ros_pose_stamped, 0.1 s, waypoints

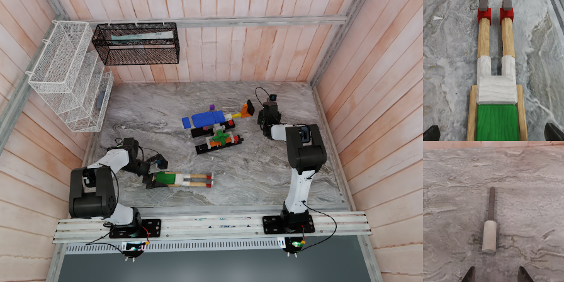R 519 -296 43, 79 -21 -58, -22 -97 5, 37. L 205 188 54, -3 -75 -67, -100 6 -2, 91. Camera -148 -5 966, 49 0 -87, -2 -100 -1
right_pose: {position: {x: 0.5193, y: -0.2958, z: 0.0426}, orientation: {x: 0.884, y: -0.085, z: 0.453, w: 0.074}}
right_gripper: {position: 0.0373}
left_pose: {position: {x: 0.2046, y: 0.1880, z: 0.0540}, orientation: {x: 0.624, y: -0.666, z: 0.287, w: 0.292}}
left_gripper: {position: 0.0915}

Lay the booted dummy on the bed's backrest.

right_pose: {position: {x: 0.5355, y: -0.2862, z: 0.0366}, orientation: {x: 0.872, y: -0.101, z: 0.478, w: 0.042}}
right_gripper: {position: 0.0380}
left_pose: {position: {x: 0.2006, y: 0.1881, z: 0.0540}, orientation: {x: 0.623, y: -0.668, z: 0.282, w: 0.293}}
left_gripper: {position: 0.0918}
